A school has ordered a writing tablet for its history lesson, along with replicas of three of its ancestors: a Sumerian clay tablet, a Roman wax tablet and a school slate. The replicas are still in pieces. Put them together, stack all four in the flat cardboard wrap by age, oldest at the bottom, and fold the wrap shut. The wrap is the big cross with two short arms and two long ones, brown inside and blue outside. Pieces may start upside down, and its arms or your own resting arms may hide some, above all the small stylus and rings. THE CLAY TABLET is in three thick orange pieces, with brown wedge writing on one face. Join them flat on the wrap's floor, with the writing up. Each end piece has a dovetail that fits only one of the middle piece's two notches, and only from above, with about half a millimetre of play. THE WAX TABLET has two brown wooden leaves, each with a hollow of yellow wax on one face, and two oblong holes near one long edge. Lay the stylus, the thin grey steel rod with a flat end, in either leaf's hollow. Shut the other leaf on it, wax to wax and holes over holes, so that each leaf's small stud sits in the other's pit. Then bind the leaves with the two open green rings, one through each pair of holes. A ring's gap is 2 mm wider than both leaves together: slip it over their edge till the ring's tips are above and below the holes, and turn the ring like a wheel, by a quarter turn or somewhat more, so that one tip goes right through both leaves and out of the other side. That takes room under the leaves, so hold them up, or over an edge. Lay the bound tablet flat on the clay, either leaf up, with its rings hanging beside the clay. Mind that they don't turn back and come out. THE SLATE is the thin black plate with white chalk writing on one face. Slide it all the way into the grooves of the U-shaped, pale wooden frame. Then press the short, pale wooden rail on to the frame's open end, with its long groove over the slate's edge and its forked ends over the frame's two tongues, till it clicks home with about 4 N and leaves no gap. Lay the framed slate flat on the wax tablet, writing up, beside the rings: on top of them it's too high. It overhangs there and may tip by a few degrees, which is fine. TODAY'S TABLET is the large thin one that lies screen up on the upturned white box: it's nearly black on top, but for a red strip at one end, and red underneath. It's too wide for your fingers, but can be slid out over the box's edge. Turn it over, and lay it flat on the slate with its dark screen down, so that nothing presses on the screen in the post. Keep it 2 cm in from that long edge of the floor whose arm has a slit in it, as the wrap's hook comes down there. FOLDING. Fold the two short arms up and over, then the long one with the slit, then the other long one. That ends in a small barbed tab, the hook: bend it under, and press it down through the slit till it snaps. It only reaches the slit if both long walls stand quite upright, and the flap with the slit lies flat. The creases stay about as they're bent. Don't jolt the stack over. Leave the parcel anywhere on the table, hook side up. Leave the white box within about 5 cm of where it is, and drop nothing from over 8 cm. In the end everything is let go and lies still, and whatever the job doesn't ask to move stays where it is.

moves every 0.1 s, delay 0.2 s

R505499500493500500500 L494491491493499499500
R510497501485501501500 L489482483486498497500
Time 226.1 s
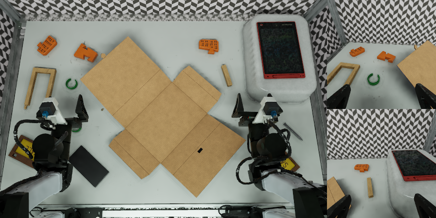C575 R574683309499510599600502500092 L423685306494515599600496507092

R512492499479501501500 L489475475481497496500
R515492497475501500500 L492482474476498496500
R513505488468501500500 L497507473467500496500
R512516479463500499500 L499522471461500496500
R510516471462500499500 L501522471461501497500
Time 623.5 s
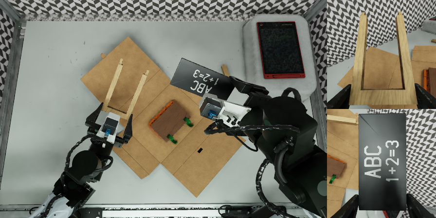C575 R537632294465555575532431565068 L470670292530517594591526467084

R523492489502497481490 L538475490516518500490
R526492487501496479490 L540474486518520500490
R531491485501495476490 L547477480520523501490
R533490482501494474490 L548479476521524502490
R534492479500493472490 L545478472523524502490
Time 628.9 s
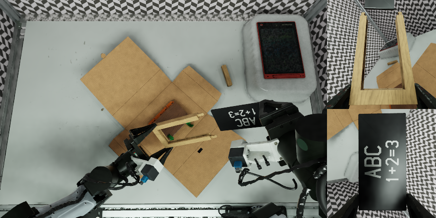C575 R558627279494571570453436561068 L503668272579494561552560439084

R496506498498498499490
R498506498
R500506499
R500506499
R500506499
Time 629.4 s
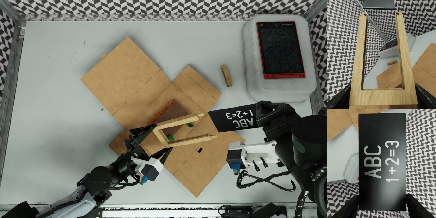C575 R556627279493572569451437560068 L503668273578494562553560439084

R500506499
R500506499
R500506499
R500506499
R501506499
R501506499
R501506499
R501506499
R501505499
R501505499
R501504499
R501503500
R501503500
R501503500
R500503500
R501503500
R501502500
R500503500
R501502500
R501502500
R500502500
R500503499
R499503499
R498504499
R496505500498499500490
R496505501
R495505502
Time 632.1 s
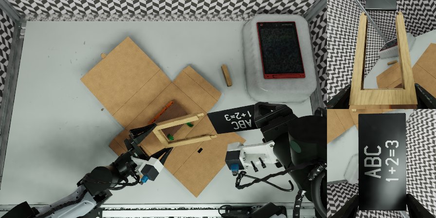C575 R556628279493572569450438560068 L503668273578494562553560439084

R494505501498498499490
R494505501
R495505502
R495505502498499499490
R497504502
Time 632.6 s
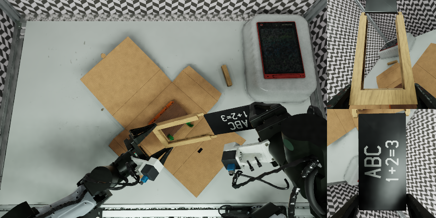C575 R554629279492573567449439560068 L503668273578494562553560439084

R498503502
hold
hold
hold
R498500500
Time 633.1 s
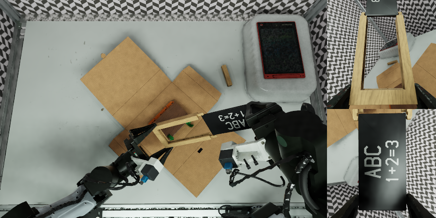C575 R553631279492575566448440561068 L502668273578494562553560439084

R496501500499499500490
R497501500
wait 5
R498499500
R497500501500499499490
R496501501
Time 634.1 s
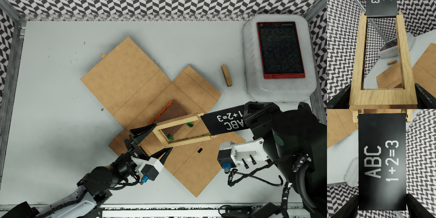C575 R552631280492575566448441561068 L503668273578494562553560439084

R496502502500498499490
R496502502
R496502503499498499490
R494503503
R493503503
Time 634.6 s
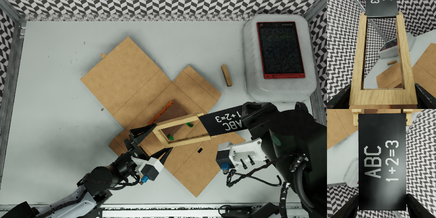C575 R551631280492576565446442561068 L503668273578494562553560439084

R493503502499497499490
R494502502
R494502502
R494502502500497499490
R495501502
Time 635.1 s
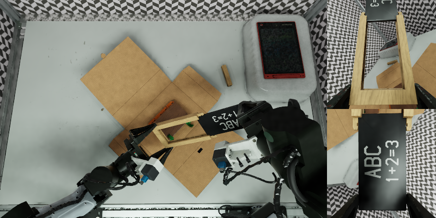C575 R549633280492577564445443561068 L503668273578494562552560439084

R496501502
R497501501
R497500501
R497500501
R497500501
R497500501
R497500501
R498500501
R498500501
R498500501
R498500502
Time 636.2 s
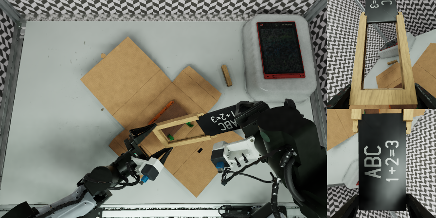C575 R549633280492577564444444561068 L503668273578494562552560439084

R498500502
R499501500501500501509
R500502498501502502500
R500503496502503502500
R501504495503504503500
R500505495502503503500
R499505496501503502500
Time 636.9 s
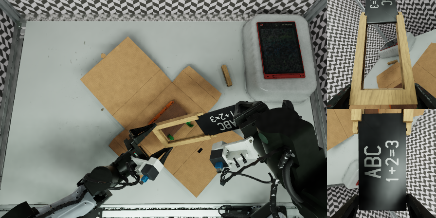C575 R548633280492576565444442560069 L502668273578494562553560440084

R496506497
R494507498
R489511498
R484514497
R480517497 L501498499
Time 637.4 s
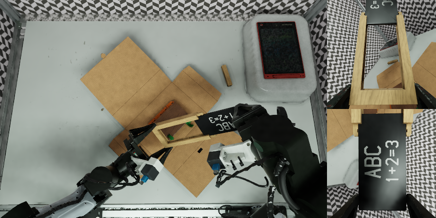C575 R548634279494574567446441561069 L502669273578494563553560440084

R475520496498498503500 L502497499
R471522495496497505500 L503496499
R466524494495495506500 L504494499
R463525492494494507500 L504493500502502499490
R460526492493493508500 L504492500502502498490
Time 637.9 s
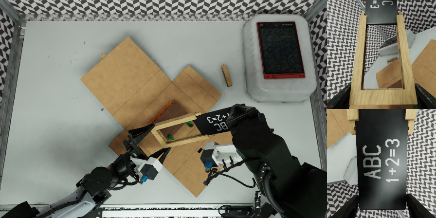C575 R547636280502571571447441560069 L501670273577496563553560439084

R457527491492491509500 L505491500503502498490
R458525491491490510500 L506490499503502498490
R457525491490489511500 L506489499503502498490
R455526490489489512500 L507488499503502497490
R453527490489488512500 L507488499503502497490
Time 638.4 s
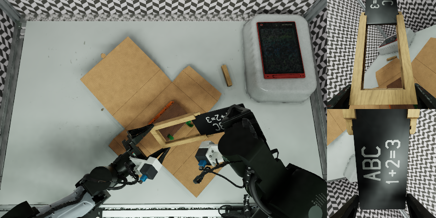C575 R546638280507568573447440560069 L501671273577497564552560439084

R451528489489488512500 L507488499503502497490
R450528489489487513500 L507487499503502497490
R451526489489487514500 L507487499503502497490
R451525489488487514500 L507486500503502497490
R451524488488486514500 L507486499504503497490
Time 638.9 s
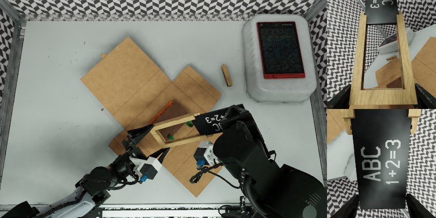C575 R546638280509566574448440560069 L500672273577498564552560439084

R452524488488486514500 L507485499504503497490
R452524488488486515500 L508485499504503497490
R452524488488486515500 L508485499504503497490
R452525488487485514500 L508485498504503496490
R452525488487485514500 L508484498504503496490
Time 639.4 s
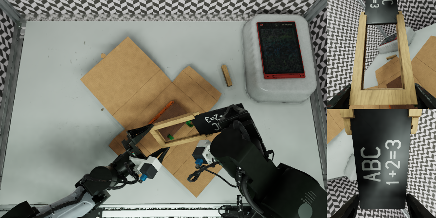C575 R545639280510566574448440561069 L500673273577499564552559439084

R452525488487485514500 L508484498504503496490
R452525488487485514500 L508484498504503496490
R452525488487485514500 L508484498504503496490
R452525488487485514500 L508484498504503496490
R452525488487485514500 L508484498504503496490
R500500500500500500500 L508484498504503496490
L508484498505503496490
R498501499 L508484498505503496490
R497501499 L508484498504503496490
R497502499 L508484498504503496490
R497502499 L508484498505503496490
R497502499 L508484498504503496490
R497502499 L508484498504503496490
R497502499 L508484498504503496490
R497501499 L508484498504503496490
R497501499 L508484498505503496490
R497501499 L508484498504503496490
R497502499 L507485498504503497490
R496503499 L506486497504503497490
R496503499 L506486497504503497490
R496503498 L506487497504503497490
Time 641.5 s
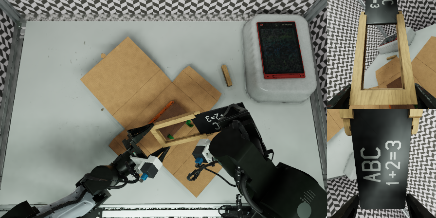C575 R546638281511566575448440561069 L501672273577498564552559439084

R496503498 L506487497504503497490
R496503498 L506487497504503497490
R496503498 L506487497504503497490
R495503499 L506487497504503497490
R495504499 L505487497504503497490
R495504499 L505488497503503497490
R498503500 L501495498
R500503501 L499497498
R500503501 L499497498
